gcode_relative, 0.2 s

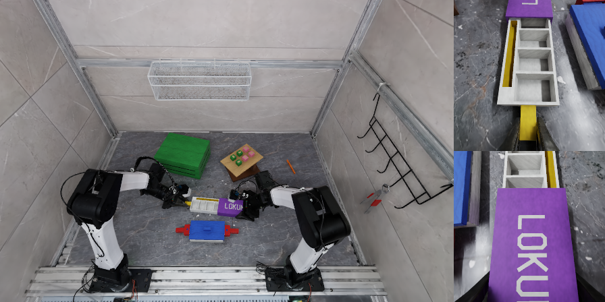R 266 -122 16, 9 63 -77, 99 -13 1, 70. L 293 113 17, -8 -75 -65, -99 11 0, 15. Camera -138 -54 877, 65 -1 -76, -1 -100 1

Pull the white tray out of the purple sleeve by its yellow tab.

T1 G91 G1 X0.0 Y0.0 Z0.0 A0.0 B0.0 C0.0 S60.1
T2 G91 G1 X0.0 Y0.0 Z0.0 A0.0 B0.0 C0.0 S0.0
